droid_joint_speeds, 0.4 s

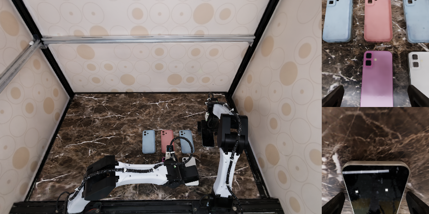R joints -6 125 91 -56 1 -1, 402 -351 14, -2 -1 -100, -9 -100 1, 94. L joints -78 125 96 -55 -36 -78, 178 -104 74, 59 3 -81, 1 -100 -2, 94. Camera -130 -54 900, 64 -2 -77, -1 -100 1

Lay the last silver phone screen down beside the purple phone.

[0.00, 0.00, -0.01, 0.01, -0.03, 0.00, 0.45, 0.00, 0.00, 0.00, 0.00, 0.00, 0.00, 0.00]
